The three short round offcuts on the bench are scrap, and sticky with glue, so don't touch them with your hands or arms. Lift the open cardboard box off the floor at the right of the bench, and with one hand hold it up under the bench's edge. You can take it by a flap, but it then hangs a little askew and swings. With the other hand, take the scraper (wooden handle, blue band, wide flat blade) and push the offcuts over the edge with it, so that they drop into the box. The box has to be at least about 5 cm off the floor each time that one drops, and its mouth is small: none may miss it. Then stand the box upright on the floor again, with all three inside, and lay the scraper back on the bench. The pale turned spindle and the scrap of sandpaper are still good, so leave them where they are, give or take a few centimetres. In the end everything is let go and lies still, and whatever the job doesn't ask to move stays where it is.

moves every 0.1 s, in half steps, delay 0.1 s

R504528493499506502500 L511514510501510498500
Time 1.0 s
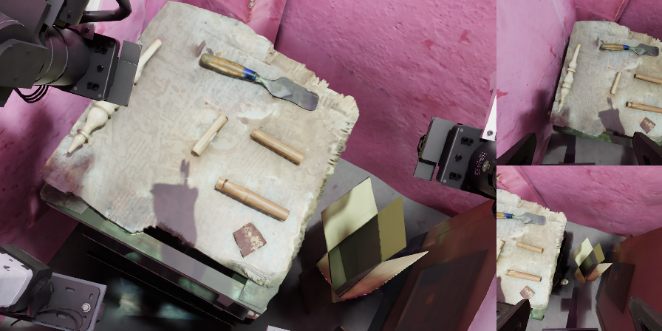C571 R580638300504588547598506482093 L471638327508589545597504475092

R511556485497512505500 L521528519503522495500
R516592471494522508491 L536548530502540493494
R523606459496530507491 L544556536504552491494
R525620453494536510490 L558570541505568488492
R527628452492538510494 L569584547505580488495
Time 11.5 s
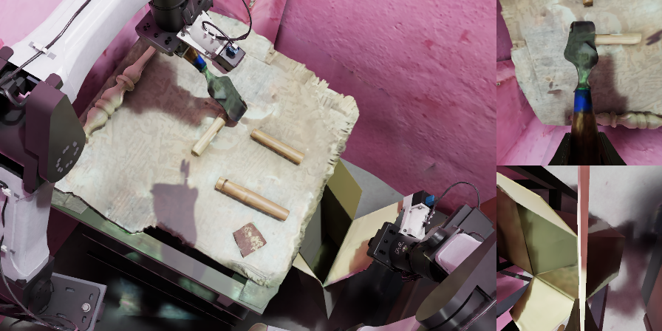C571 R583730289471590534585540465002 L492678355513599509442515420026

L525520469
L531506466
L540500461
L547500457
L554500452
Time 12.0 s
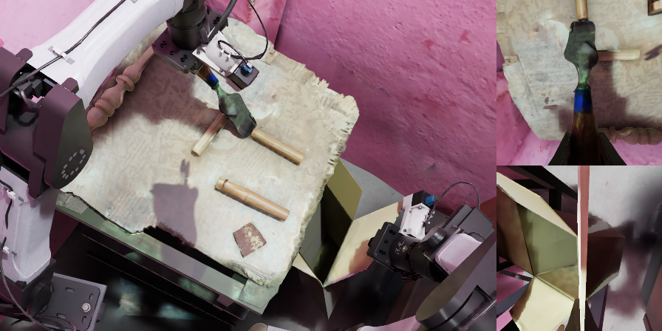C571 R583730289471590534585540466002 L499681350513599507440514421026

L556500451
L556500451502494501490
L557502455502494501490
L554502460502492501490
L551502465502492501490
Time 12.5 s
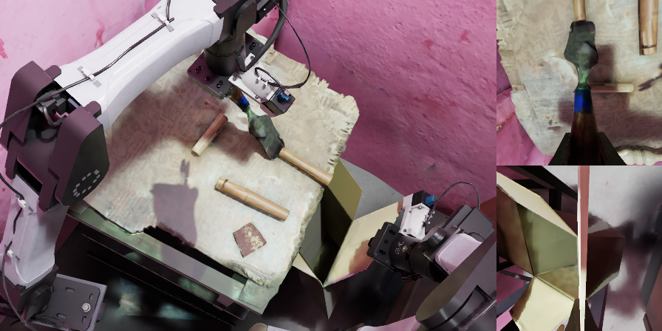C571 R583730289471590534585540466002 L512681340513599507439514422026

L549502471502492501490
L545502474502492501490
L543500475502494501490
L541500475502494501490
L543498475502494501490
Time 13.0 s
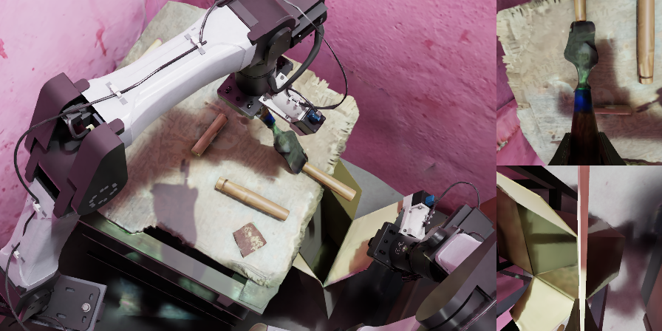C571 R583730289471590534585540466002 L522681334514599508440514421026

L543500473502494501490
L525480484502494501490
L503460497503494503490
L460438514502492501490
L430430524502492501490
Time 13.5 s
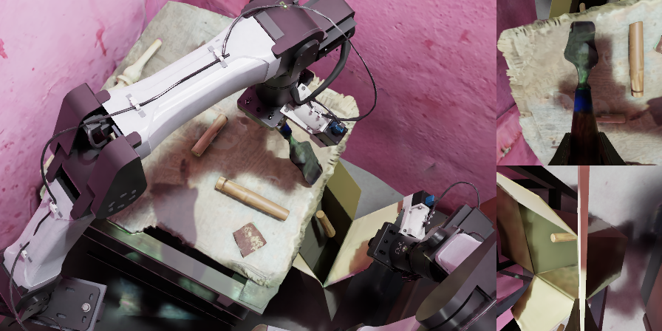C571 R583730288471590533585540465002 L526677330512599507440512421026

R485500475 L383448519500490502490
R473500451 L354448511501490498490
R459504428 L336454493501490498490
R451508417 L333466484498492500490
R461508442497498505499 L339484482494494501490
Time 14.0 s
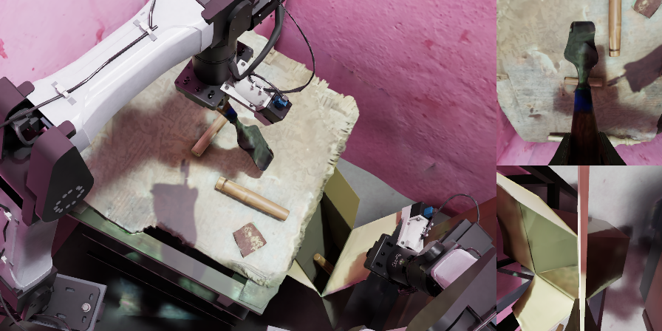C571 R580729280473590534585539465002 L498671332507600504449507414026

R474506469499496504499 L343492481493494504490
R484506485 L388518480
R485506489 L431540480
R485506489 L470534481
R483506490 L483518480
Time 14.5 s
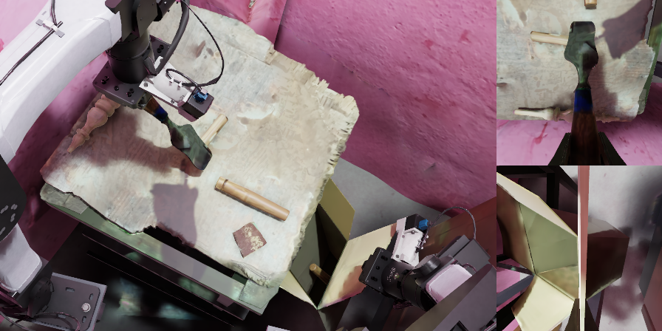C571 R579729278473590534586538466002 L477675331505600500452502412026

R485506491 L488500486
R490504494 L491496490
R495502497 L491494490
L491494490
L492494492
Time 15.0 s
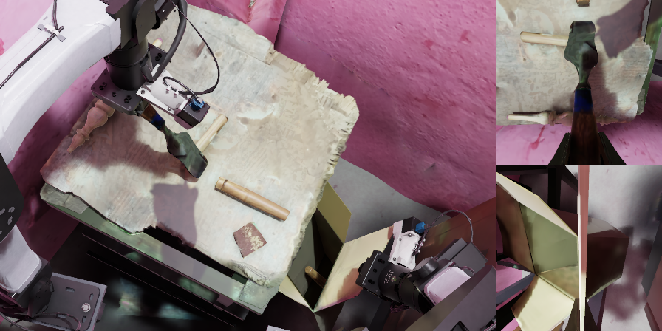C571 R578729276472590534585540466002 L476675330505600500451503413026

L497498495
hold
hold
hold
hold
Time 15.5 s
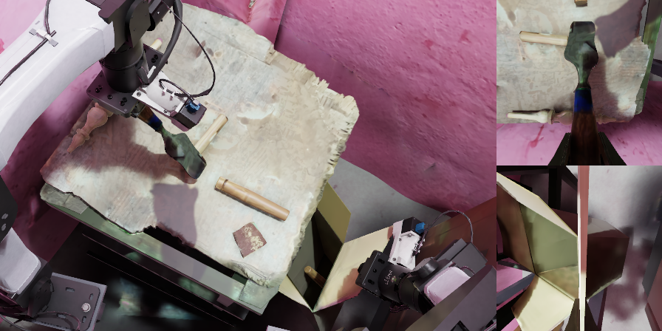C571 R577729276471590534585540466002 L476675329505600501451503413026

hold
L504518499
L506536499
L516532490
L527518483
L540506480
L548504476
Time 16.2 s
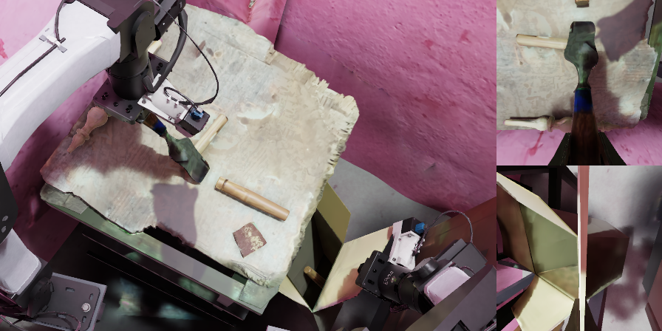C571 R577730276471590534585540466002 L479680328506600501450504413026

L557506471
L565506470498494500490
L570508468498492500490
L575508469496492501490
L578508473499492502490
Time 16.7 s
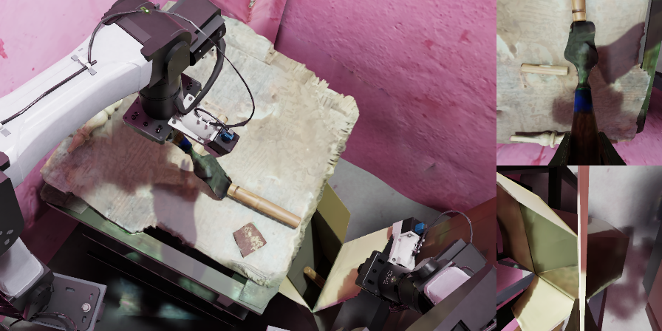C571 R577730276471590534585540466002 L490680320506600501449504414026

L581506476498492500490
L573502480500492500490
L568502483500492500490
L564502482500494500490
L562502483
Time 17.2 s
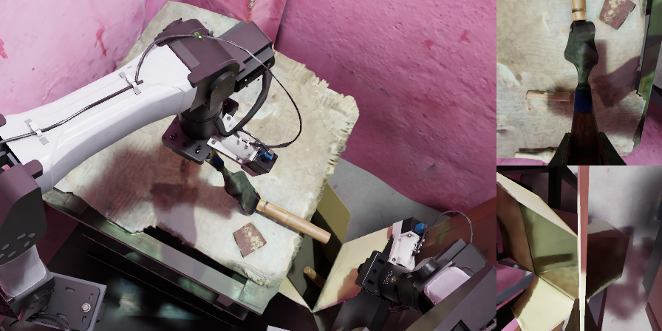C571 R577730276471590534585540466002 L502681315505600501450503414026

L562500483
L561500481
L554494485
L544486487
L510456508
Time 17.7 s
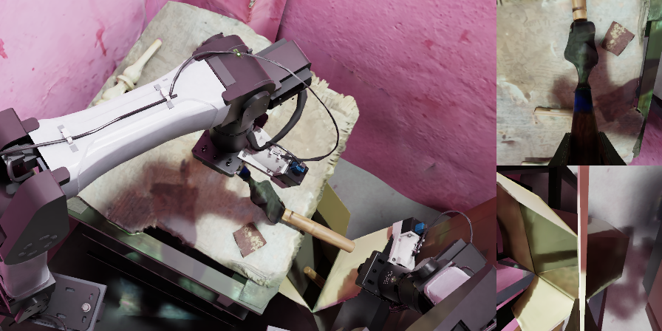C571 R577730276471590534585540466002 L512679311506600501450504413026

L483432525
R509500520 L448442564503502497490
R520500540 L425462603507506494490
R522498540 L402480621509512496490
R524492537 L396480623511518495490
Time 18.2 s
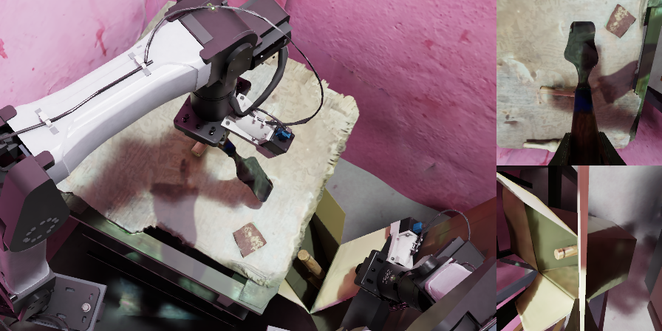C571 R578731278469590532584541465002 L499672324505600500454502411026

R519490526503502495499 L398480620513524495490
R514492521 L399480624513526495490
R514492521 L403488623511526495490
R514492521 L404502621508526498490
R513492517 L438538581502524500490
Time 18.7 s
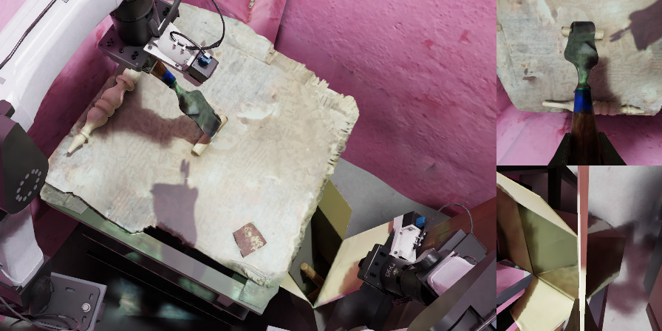C571 R579730280470590532585541465002 L476669349510599508449512415026

R506496509 L473564548500520500490
R503498503 L500554518498516500490
L505540497490512502490
L503522497492506502490
L504520499494504501490
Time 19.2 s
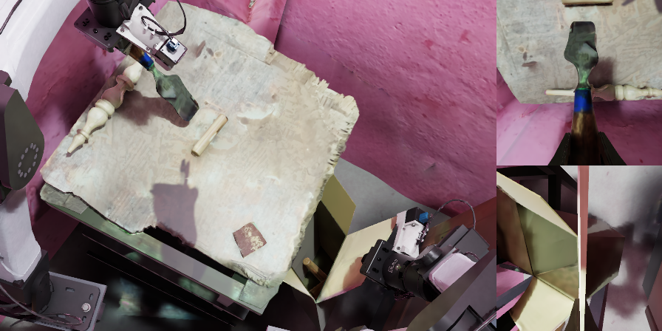C571 R580730281471590533584540465002 L471674355511599509443513419026

L504520499494502501490
L504520499494502501490
L502518501494502501490
L502514501
L502506501
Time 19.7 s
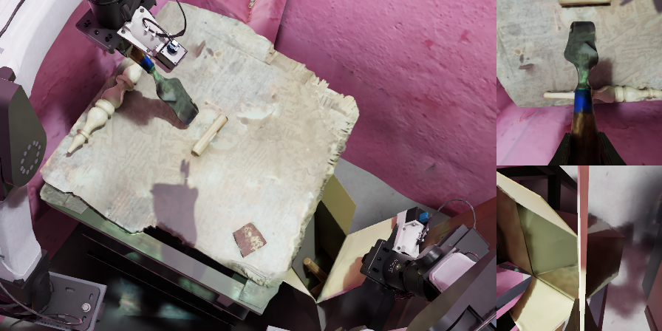C571 R580730281471590533585540465002 L471677355511599506442511419026

hold
L502496500
L502496500
L502496500
L502496500
L502496501
L502496501
L502496501
L502496501
L504512499
L507530496
L515532484
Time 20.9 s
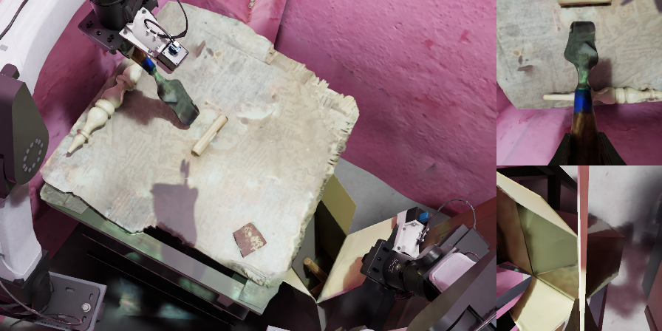C571 R580730281471590533585540465002 L472679356511599507441512420026

L519520470
L529502468
L533494467
L542492461
L547492457502494501490
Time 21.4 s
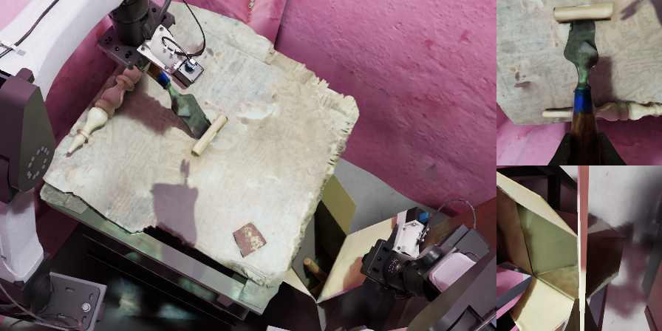C571 R580730281471590533585540465002 L479683351511599504439510421026

L551490455502494501490
L551490455502492501490
L549490455502492501490
L547490457502490501490
L547488457504490501490
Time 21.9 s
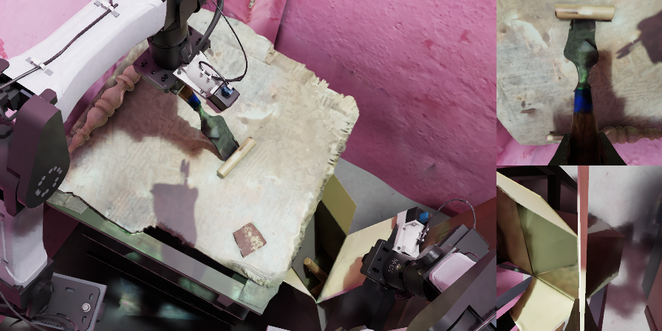C571 R580730281471590533585540465002 L493683341510599502438508422026

L548488459504490501490
L548490459505492503490
L546490462505492503490
L549490465505490503490
L550490469504490501490
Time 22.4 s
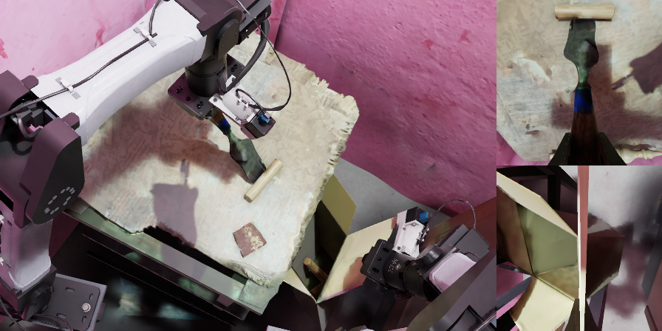C571 R580730281471590533585540465002 L505683331510600502438507422026

L555492472504490501490
L555498472503492503490
L554504470501492504490
L554504470503492503490
L550500475503490503490
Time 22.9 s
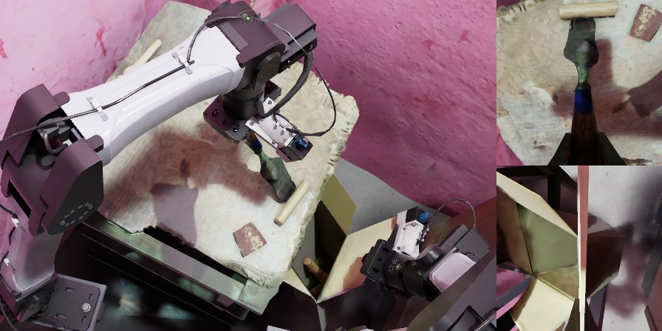C571 R580730281471590533585540465002 L518682323510599502437508423026

L544498479503490503490
L539500484503490503490
L537502485503492503490
L537502485503492503490
L539500482505494503490
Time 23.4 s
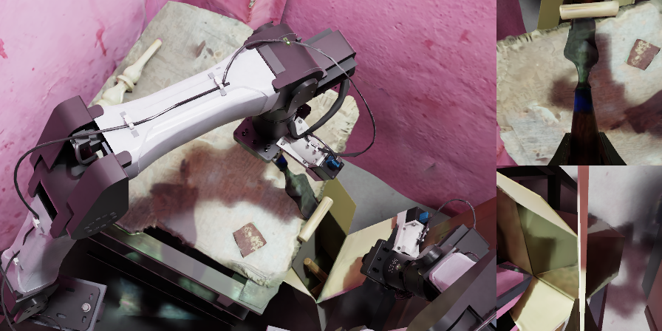C571 R580730281471590533585540465002 L527682316509600501438507422026

L541500484505494503490
L541500484505494503490
L525502494505492503490
L509502504505492503490
L499500511505492503490
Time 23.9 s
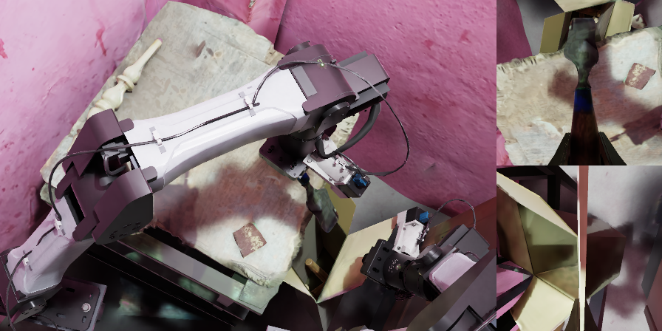C571 R580730281471590533585540465002 L534682311509600501438507422026

L499500513505494503490
L497502513505496503490
L497502513505496503490
L497502511
L498500509
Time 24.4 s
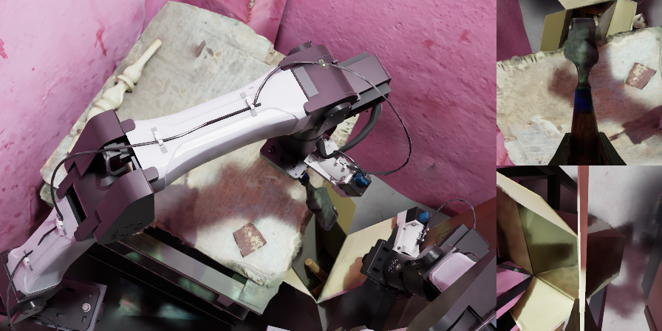C571 R580730281471590533585540465002 L534682312508600503439507421026

L500500506
hold
hold
hold
hold
R505528505 L486478512498500499490
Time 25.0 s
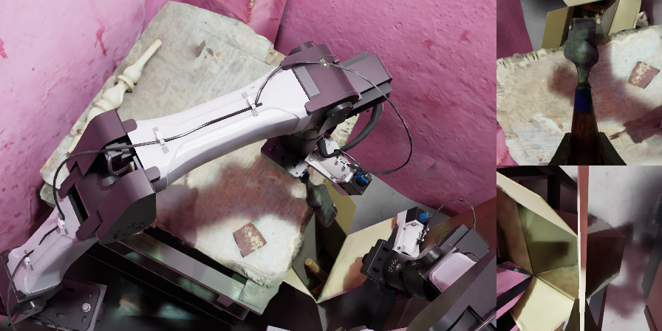C571 R580730281471590533585540465002 L534682313507600504440508421026

R511554512 L473458523
R512590514 L464474564491494482490
R504610507494500508499 L461500598485488465490
R502616508492500508499 L450526613475486457490
R504616509494500508499 L444530605470488454490
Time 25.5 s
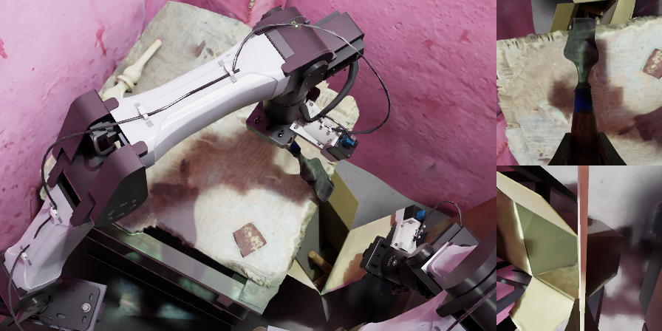C571 R585746286473590535586539467002 L527684330516599499450508414026

R501602504494502508499 L458528595470492446490
R495592497493502506499 L468532588469494442490
R487576489493502506499 L475544589465494441490
R484570485493502506499 L475562591461494442490
R498552474490504500499 L484564586466494445490
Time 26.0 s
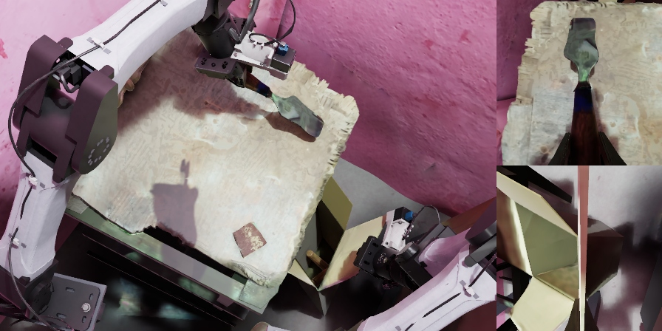C571 R588763289473590535586538467002 L515695355546588488466504406026

R514538466488506493499 L492548584475494442490
R533526457484506485499 L509540551487500454490
R547526447481506480499 L520542522493504465490
R558526442479506474499 L522534499498506474490
R566526440476504469499 L522530488498506482490
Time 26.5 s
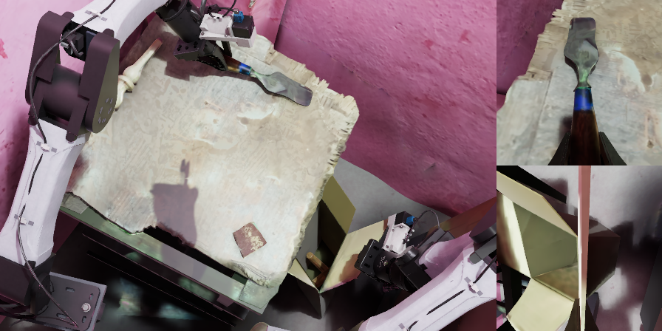C571 R592765287477591535586536463002 L512709369564576484472504404026

R565526437471502468499 L511524479493506487490
R564524435471500468499 L509518477492504492490
R538520445476500479499 L507516478492504494490
R518518454481500488499 L505514478492504494490
R503516464486500493499 L505514480493504496490
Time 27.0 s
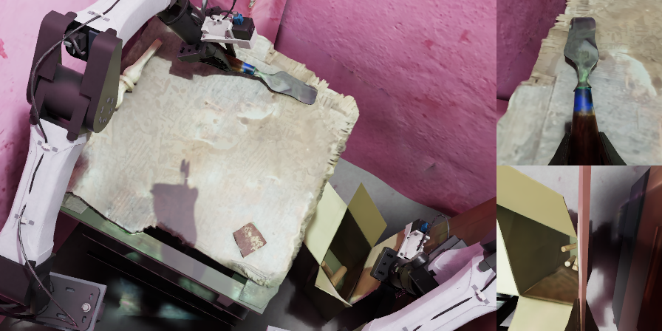C571 R602766282493596527590518460002 L513710369566574484472504404026

R500516467487502497499 L505514480493504496490
R498516467487502497499 L504510484495504495490
R497516470489502499499 L503508489497504497490
R495514472489502499499 L502506493
R490512476492502502499 L503502495
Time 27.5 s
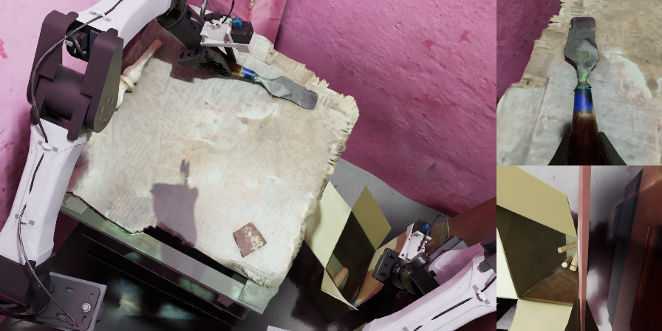C571 R604767281496597526590515460002 L513711367567572481471502404026

R486510479493500504499
R483510482493500504499
R484508485495500503499
R485506487495500503499
R487504491
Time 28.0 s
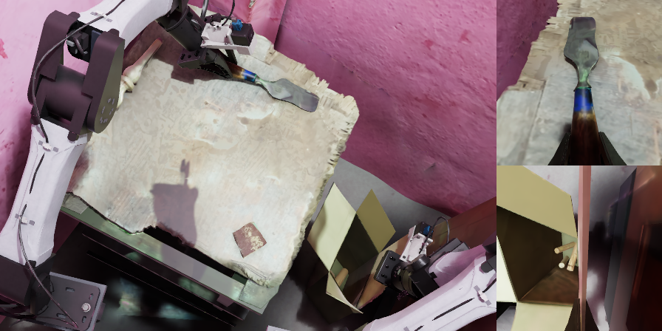C571 R605767280497597525590513459002 L514711366567571480470502405026

R488504493
R488504493
R490504492
R490504492
R492504492
R492504492
R492504492
R492504492
R492504492
R492504494
R490504494
R492504494
R492504492497500503539 L499500502500500500527
R492504492497500503539 L499500502500500500527
R503498505504500499522 L499500502500500500522
R530486532512500491500
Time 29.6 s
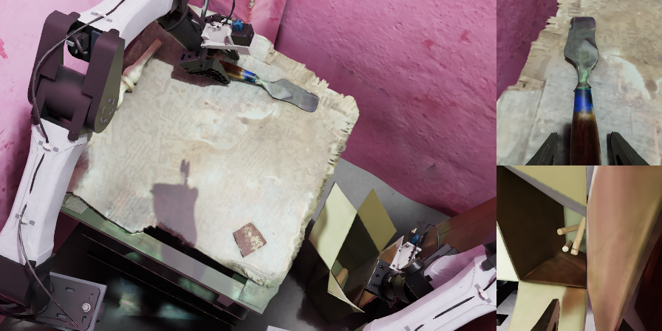C571 R598769274491598516589515458040 L514712366567571480470502405052

R533484535514500490500
R530486532513500493500
R524460521511500493500 L493474504
R517434510509500496500 L487446507
R501402498506498499500 L477410516
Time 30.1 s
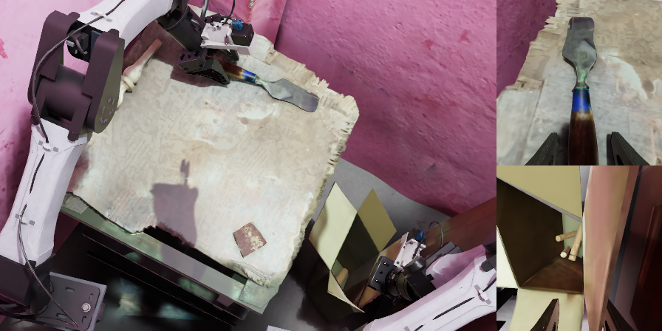C571 R603765277496598521590513459040 L513709365566572478470499405052

R485390483 L466382527507500496500
R478394485 L459380535511498495500
R477402489 L460390537515500494500
R480442493 L475440523509500496500
R484476496 L489482515507502496500
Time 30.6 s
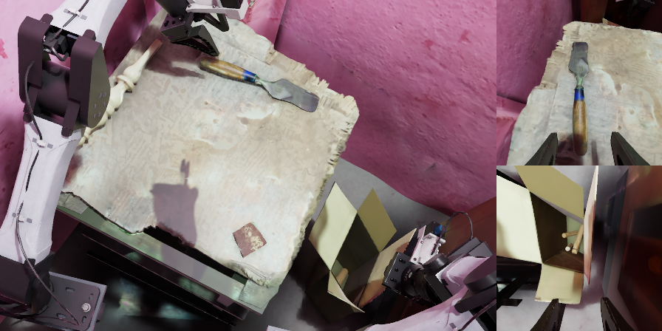C571 R601744275497597522591512460040 L507686369567572481471502404052

R484498494 L495508505
R483502490 L497510503
R484502492 L499502504
R484502492 L499498504
R486500495 L497498503
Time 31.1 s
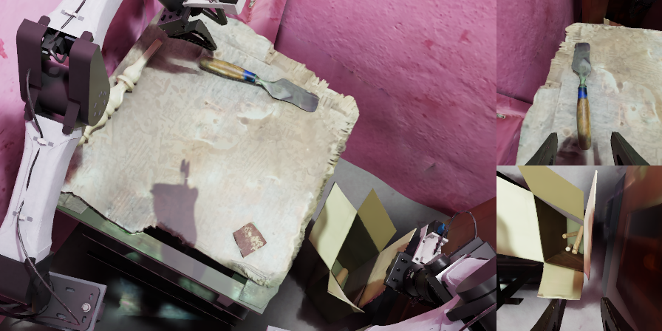C571 R600744275496597522591513460040 L506688369567572481470503405052

R493500498
hold
hold
hold
hold
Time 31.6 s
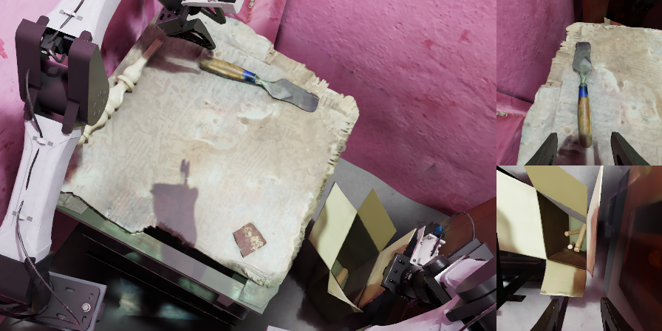C571 R599744275495597522590514460040 L506688370567572481470503405052

hold
hold
hold
hold
hold
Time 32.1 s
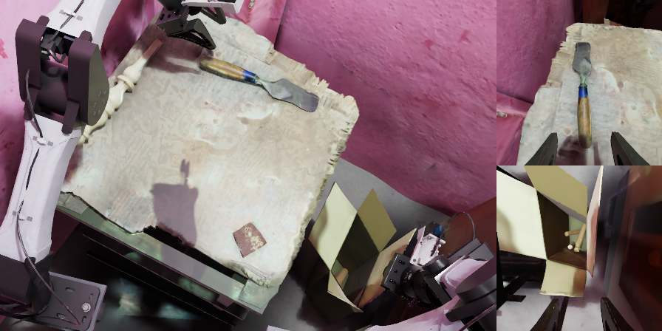C571 R599744275495597522590514460040 L506688370567571481470503405052

hold
hold
hold
hold
hold
